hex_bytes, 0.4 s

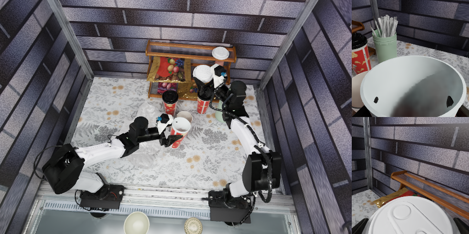R 140 615 604, -60 -7 80, 80 -12 59, 90. L 23 775 411, 94 19 29, 31 -8 -95, 78. Camera 1002, 2 85 53, 100 -2 0

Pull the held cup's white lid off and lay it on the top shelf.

7A499599662674C84C143A227B17EB82D88783C329
